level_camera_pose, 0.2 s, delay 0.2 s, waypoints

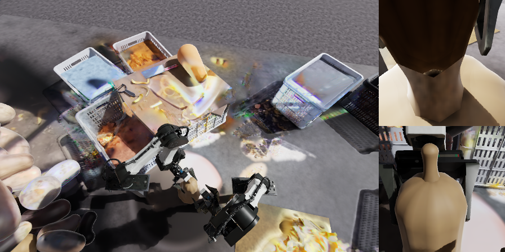R 56 993 166, -60 34 73, 76 -4 64, 93. L 0 1032 212, 67 28 -69, -72 0 -69, 92. Camera 1268, 0 87 50, 100 0 0
R514748292440534573576496564093 L500758303567528431428500431092

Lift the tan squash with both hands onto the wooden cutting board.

R511745291439530574577500564094 L500758303567529431429499430052
